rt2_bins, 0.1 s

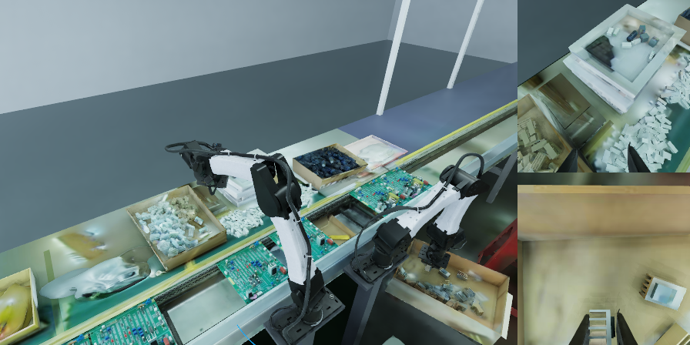R -45 -505 -205, 8 -33 -94, -95 -31 3, 21. L 498 155 187, 53 -52 -67, -70 -72 0, 42. Camera -310 550 824, 67 -48 -56, -58 -82 0

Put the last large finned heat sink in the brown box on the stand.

0 128 128 128 128 128 128 212 128 128 128 128 128 128 140
